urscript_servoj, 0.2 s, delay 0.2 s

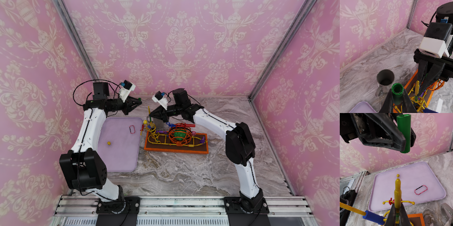R joints 39 123 105 -8 -50 -3, 377 153 248, -1 96 -29, 95 -8 -30, 6. L joints 8 91 86 -40 56 33, 405 216 313, 50 -77 -40, -80 -58 12, 12. Camera -120 58 882, 63 0 -78, 0 -100 0
servoj([0.6854, 2.1534, 1.8347, -0.1420, -0.8664, -0.0589]) # right
rq_move(238) # right
servoj([0.1358, 1.5870, 1.5000, -0.7058, 0.9757, 0.5679]) # left
rq_move(222) # left

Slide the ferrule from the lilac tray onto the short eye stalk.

servoj([0.6854, 2.1534, 1.8347, -0.1410, -0.8665, -0.0590]) # right
rq_move(255) # right
servoj([0.0887, 1.6997, 1.6764, -0.9042, 1.1202, 0.6052]) # left
rq_move(255) # left
